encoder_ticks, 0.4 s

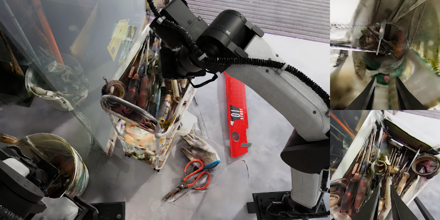R joints 50 122 137 -80 12 42, 335 48 548, 43 19 -88, 13 -98 -15, 22. L joints 52 92 22 -13 0 -3, 122 457 231, 8 10 -99, 82 -58 0, 40. Camera 0 106 1044, 41 -6 -91, -6 -100 4
2619,3432,3605,1141,2183,2524,22,2643,3090,2296,1903,2046,2018,40

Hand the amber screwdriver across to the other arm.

2618,3447,3561,1140,2180,2545,22,2635,2877,2417,1592,2044,2014,41
